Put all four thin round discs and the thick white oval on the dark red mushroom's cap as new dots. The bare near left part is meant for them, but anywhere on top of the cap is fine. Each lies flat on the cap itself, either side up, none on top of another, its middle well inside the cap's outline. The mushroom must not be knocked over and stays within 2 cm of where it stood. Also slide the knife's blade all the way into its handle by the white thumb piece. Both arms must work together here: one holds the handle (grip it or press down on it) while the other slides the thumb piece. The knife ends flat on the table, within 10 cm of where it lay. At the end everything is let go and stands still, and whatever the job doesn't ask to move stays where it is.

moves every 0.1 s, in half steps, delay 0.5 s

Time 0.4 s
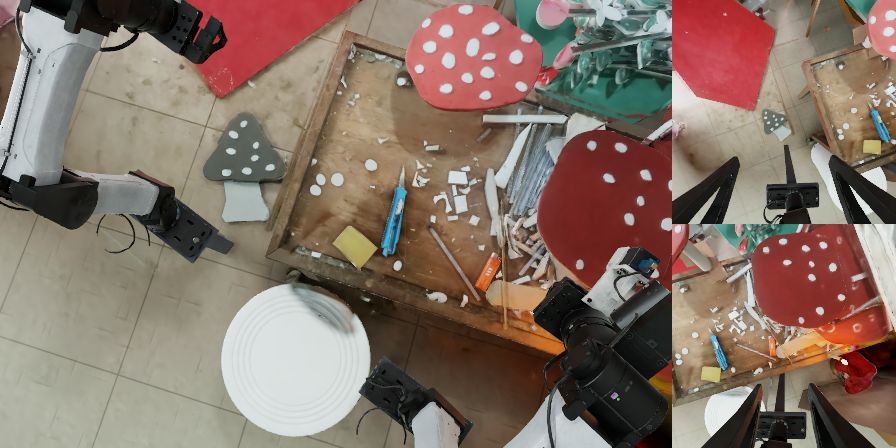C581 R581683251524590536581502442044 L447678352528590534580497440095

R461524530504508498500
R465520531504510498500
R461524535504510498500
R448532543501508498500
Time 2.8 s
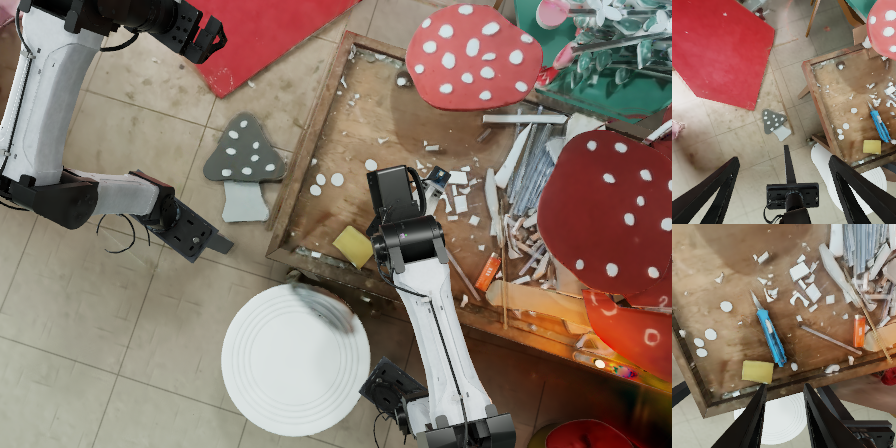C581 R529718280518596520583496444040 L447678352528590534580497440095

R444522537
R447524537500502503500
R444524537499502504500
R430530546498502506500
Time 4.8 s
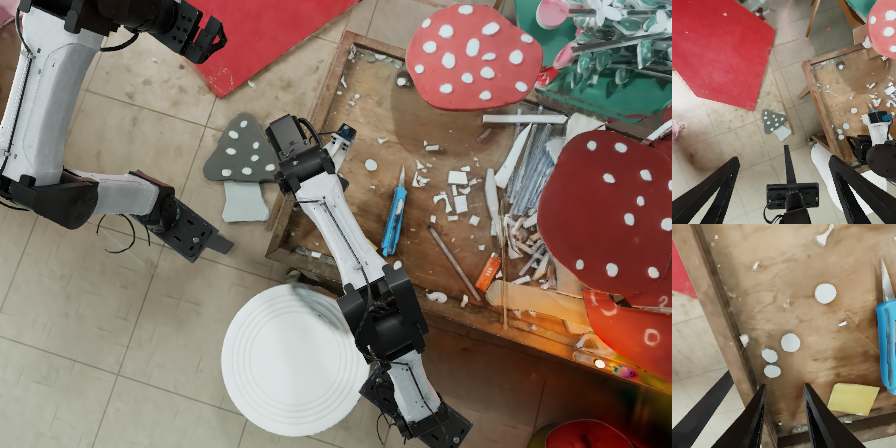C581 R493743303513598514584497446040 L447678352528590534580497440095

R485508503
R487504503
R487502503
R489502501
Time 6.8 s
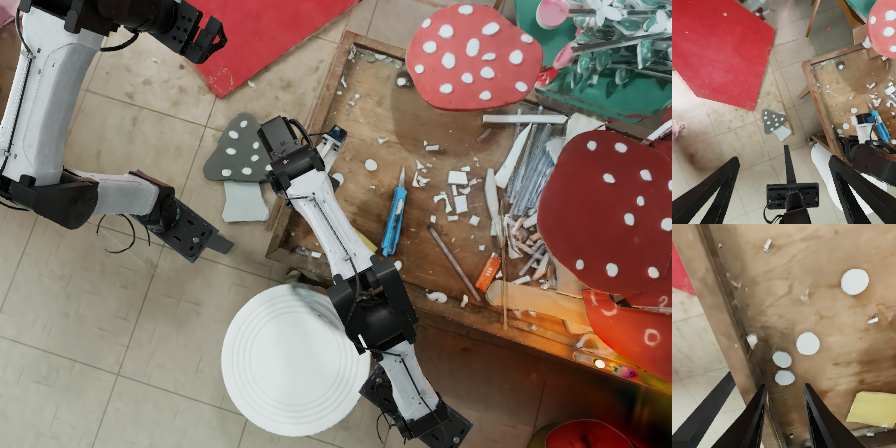C581 R489748304511599513584498446040 L447678352528590534580497440095

R499520494
R498516496
R497514497
R497514497500500500494
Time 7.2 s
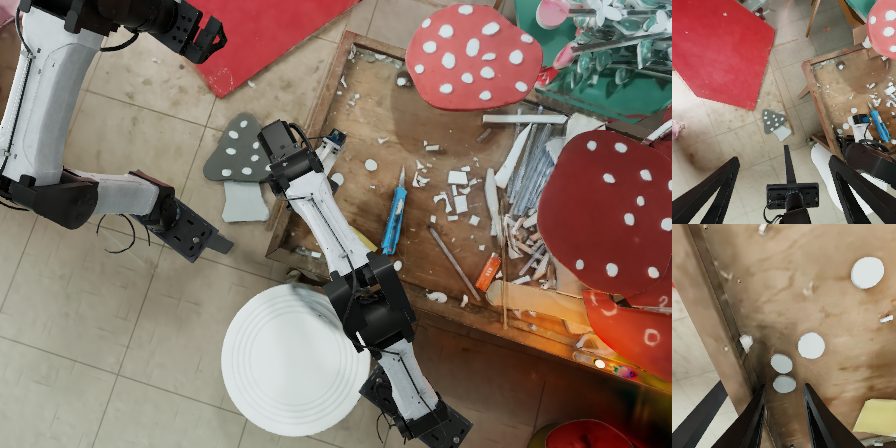C581 R489751304512599512584497446040 L447678352528590534580497440095

R497514497500500500494
R498512496500500500489
R501512493498500499489
R503510493497500497489
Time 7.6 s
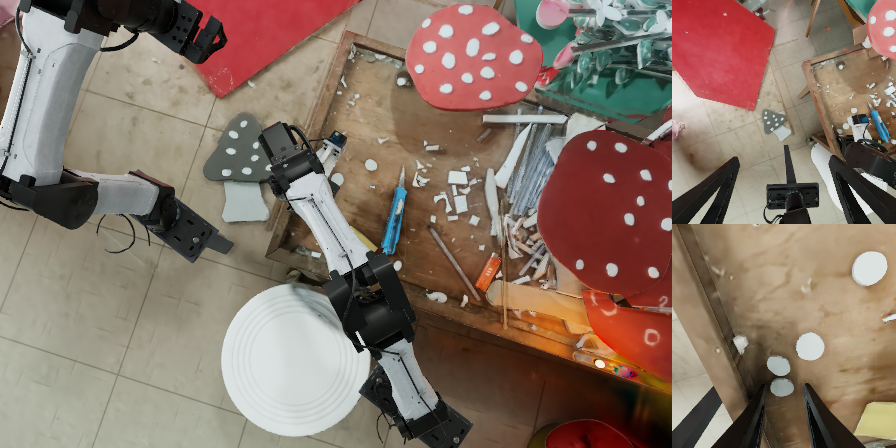C581 R489753303512599512584496445040 L447678352528590534580497440095

R508510491495500496489
R510510488495500496489
R510510488495500496494
R510510488495500496494
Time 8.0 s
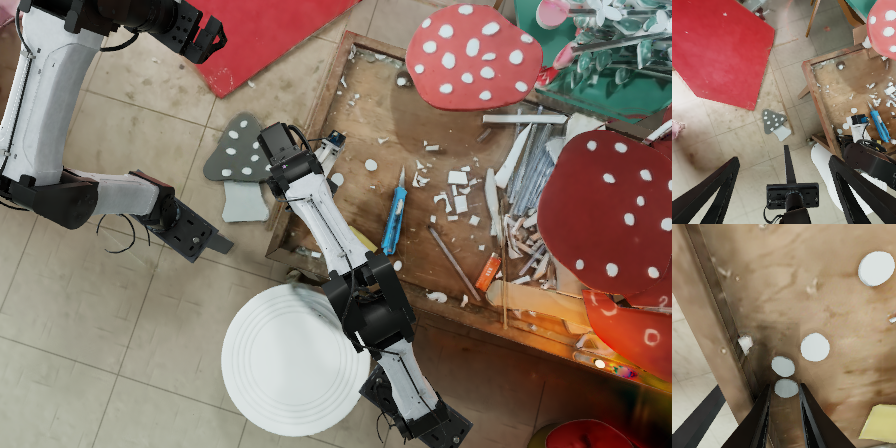C581 R488753304511598514584498445028 L447678352528590534580497440095

R509510489495500496494
R509510489494500495504
R509508489493500497500
R509508489493500497500
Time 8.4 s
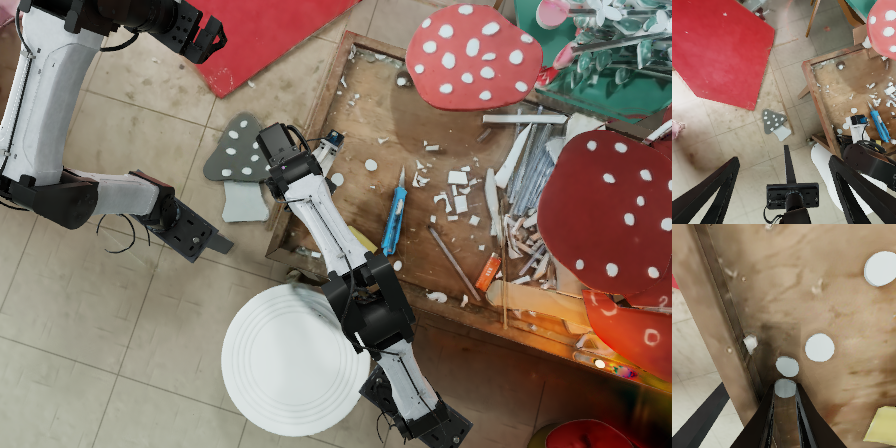C581 R488753305510598515584500445023 L447678352528590534580497440095

R509494492495500496500
R509482495495500496500
R509460495495500496500
R508438493495500496500
R504438501
R501448508
R501460508
R500464510
R497464513506500502500
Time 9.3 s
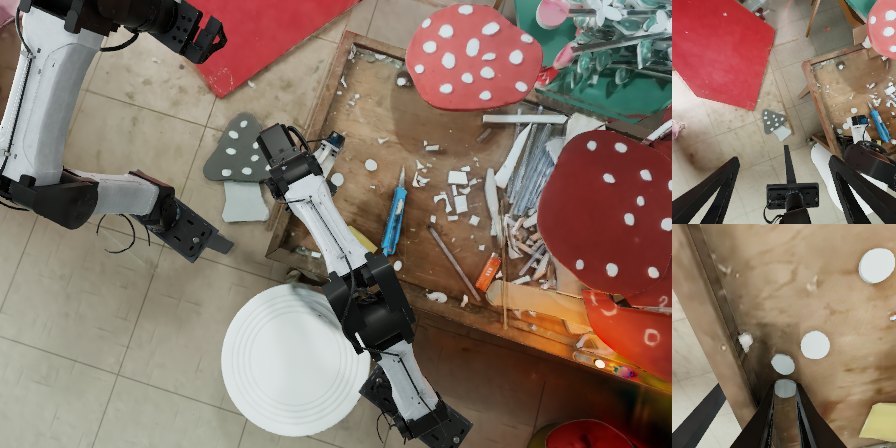C581 R488752303512598513584497446023 L447678352528590534580497440095

R497464516507500503500
R497468516507500503500
R500476510
R501480506
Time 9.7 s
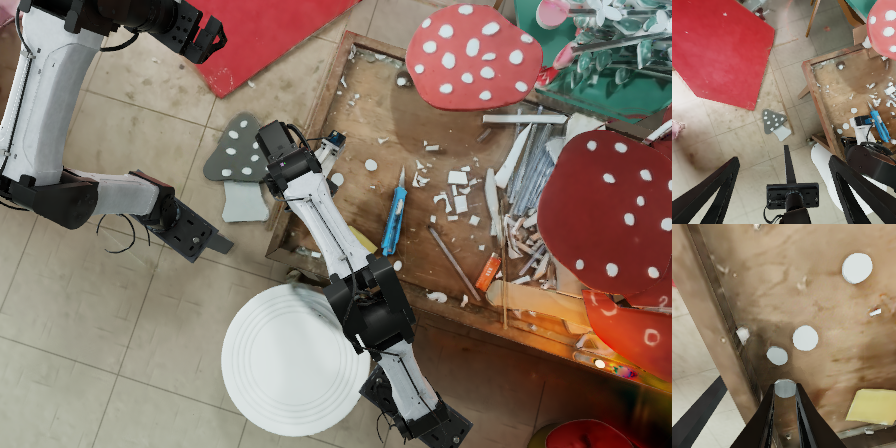C581 R489750302513599510584494446023 L447678352528590534580497440095

R501482506
R499484504
R499484504
R499486504
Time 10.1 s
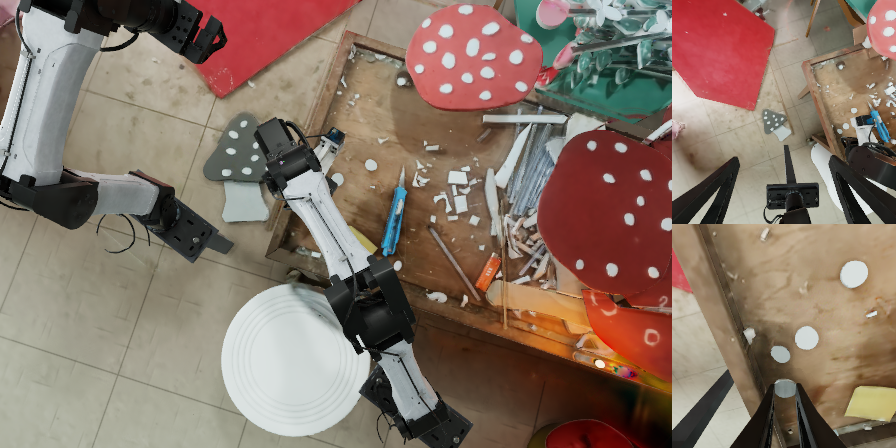C581 R488748303513599511584496446023 L447678352528590534580497440095

R499488504
R499494502
hold
hold
hold
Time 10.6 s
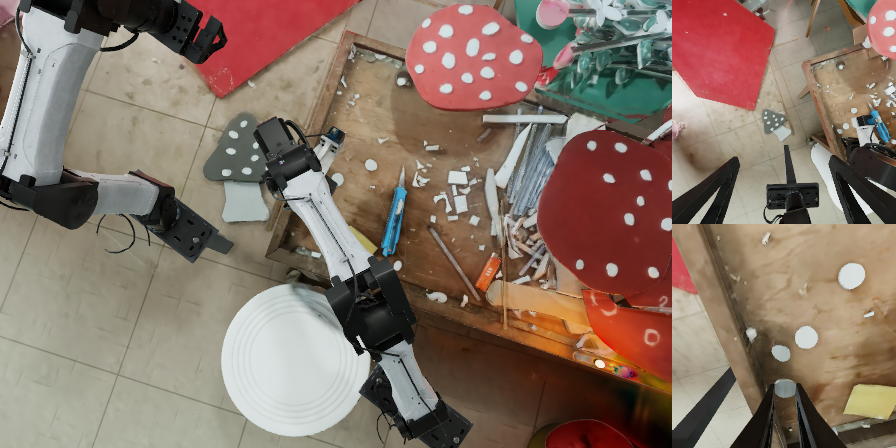C581 R488746303512599512584496446023 L447678352528590534580497440095

hold
hold
hold
hold
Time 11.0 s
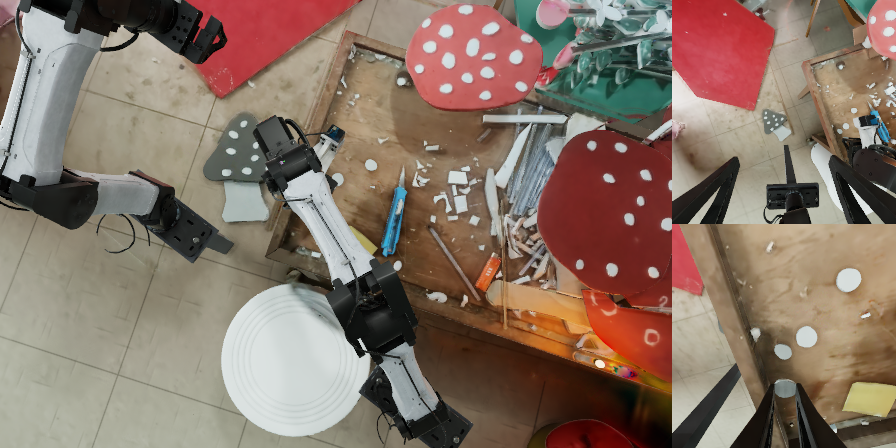C581 R488745304512598513584497446023 L447678352528590534580497440095

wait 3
R517482498
R534460496
R567434490503496500500
R599418485503494500500
R610428481501494498500
R599446485500492500500
R585468481497490497500
R552494480494488498500
R552492480493490499500
R559486484496490502500
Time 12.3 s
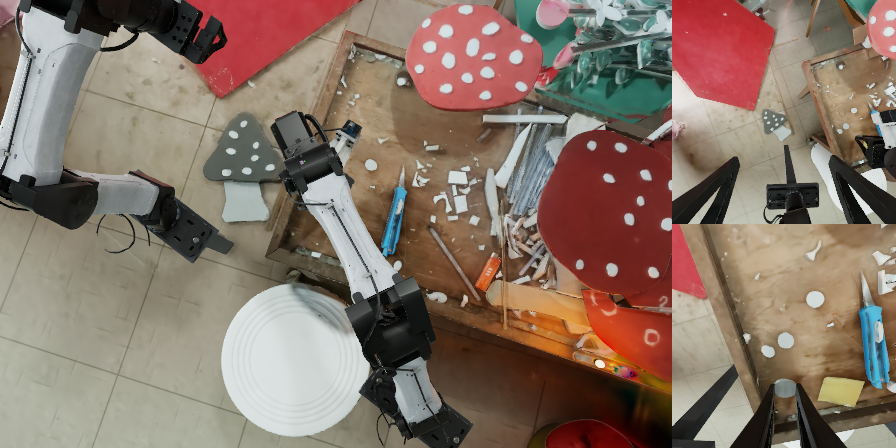C581 R498734303511598516584500446023 L447678352528590534580497440095

R575478483497490503500
R560482487497494503500
R556482488497492503500
R554488487496490505500
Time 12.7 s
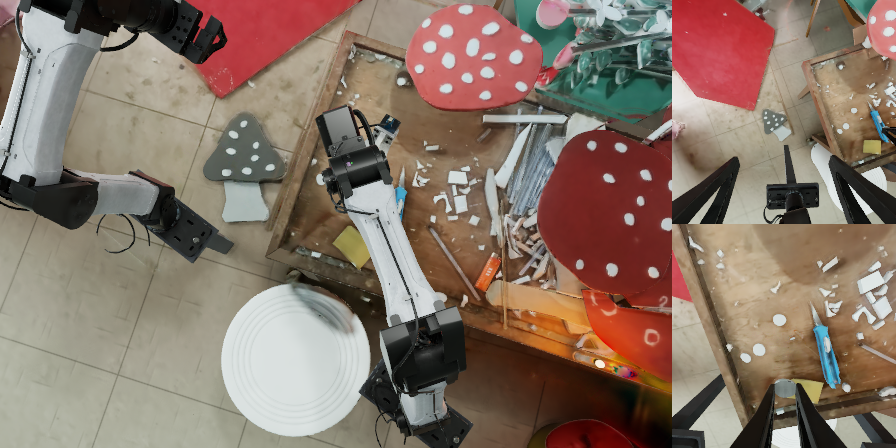C581 R512726302512598518586499449023 L447678352528590534580497440095

R567486484496488505500
R555490486496492505500
R557488487496492505500
R554490487496488505500
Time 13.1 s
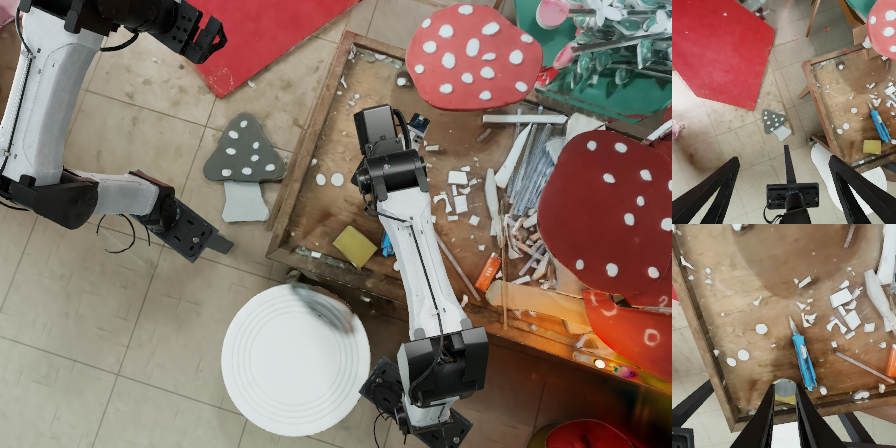C581 R525720301512597520586500449023 L447678352528590534580497440095

R564488487498488506500
R552488490498490506500
R555484493501490506500
R555484496499488507500
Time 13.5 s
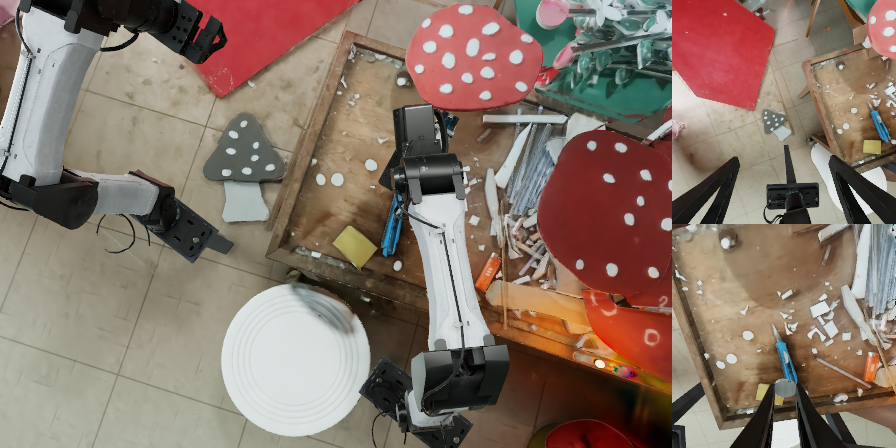C581 R534717300511597520587501451023 L447678352528590534580497440095

R567478500502488507500
R554480503502490507500
R554486503502490507500
R554492503501488508500
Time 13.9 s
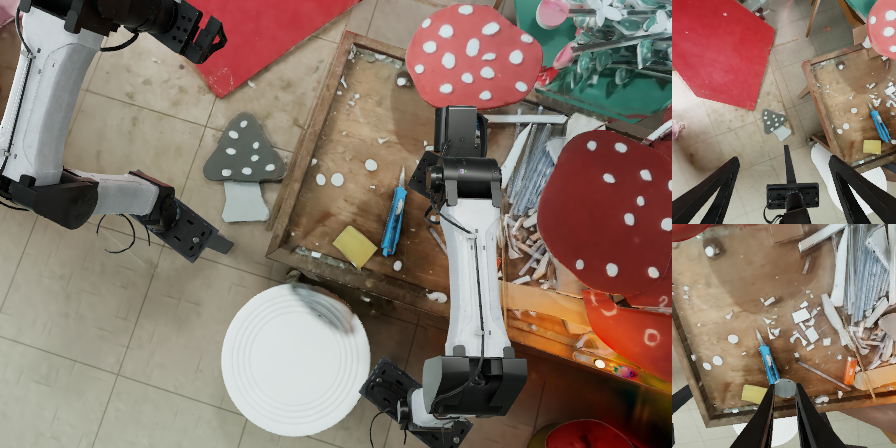C581 R545715298510598519588500453023 L447678352528590534580497440095

R564492503501486508500
R553500504501490508500
R556512507498490509500
R555520508494488511500
